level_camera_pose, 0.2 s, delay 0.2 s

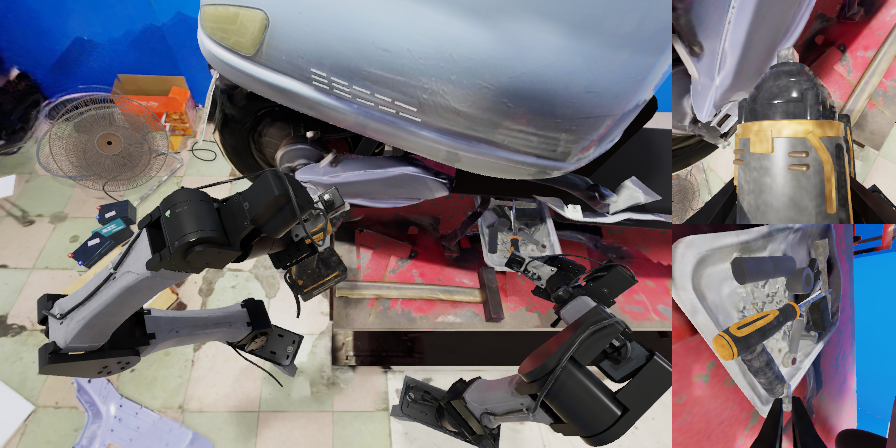R 504 723 313, 19 62 76, 31 -77 55, 8. L -60 498 285, 34 77 54, 47 36 -81, 65. Camera 812, 0 86 51, 100 0 0
R626681328519562576531423555008 L485624321534577554547536419065

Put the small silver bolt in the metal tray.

R632687339515561578530422555000 L506623332539567563546545423024
